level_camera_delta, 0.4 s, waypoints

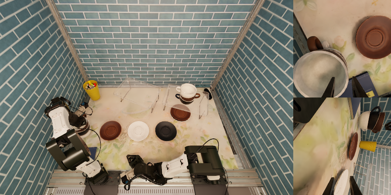R -101 826 227, -70 43 57, -34 -90 26, 27. L -399 731 410, 13 95 29, 91 1 -41, 27. Camera 892, 0 76 65, 100 0 0

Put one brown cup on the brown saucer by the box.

R492493500501498503501 L500500500500500500501
